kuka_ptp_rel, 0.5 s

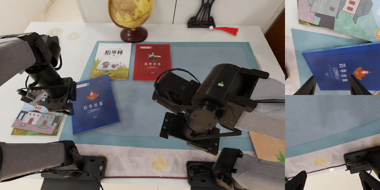R joints 56 61 49 -78 1 73, 78 -107 106, 0 0 -100, -28 -96 0, 92. L joints 11 76 51 -69 2 -87, 185 266 75, -7 -4 -100, 99 15 -7, 57. Camera -45 -5 545, 51 5 -86, 5 -100 -2

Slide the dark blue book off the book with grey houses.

R: GRIP(92.0)
L: PTP_REL {A1 -2.86, A2 20.28, A3 19.08, A4 2.58, A5 0.07, A6 -9.25}
L: GRIP(0.0)
